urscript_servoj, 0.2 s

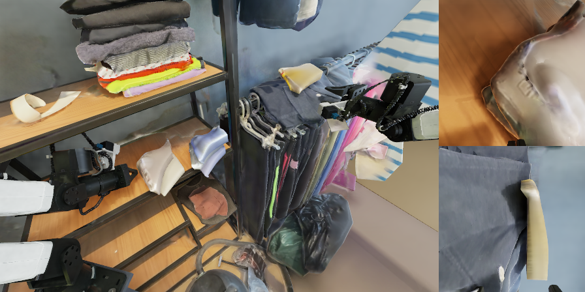R joints 12 132 87 41 -30 -90, 598 -184 175, 74 67 -6, 7 2 100, 45. L joints 16 70 11 20 17 -10, 293 436 45, 79 -7 -60, 16 -94 31, 2. Camera -4 25 477, 71 23 -67, 21 -97 -11
servoj([0.2131, 2.2973, 1.5104, 0.7138, -0.5211, -1.5749]) # right
rq_move(132) # right
servoj([0.2861, 1.2259, 0.1984, 0.3426, 0.2943, -0.1675]) # left
rq_move(250) # left

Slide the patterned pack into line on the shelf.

servoj([0.2512, 2.1283, 1.3526, 0.7528, -0.5130, -1.5753]) # right
servoj([0.2603, 1.2535, 0.2334, 0.3478, 0.2496, -0.1951]) # left
rq_move(252) # left
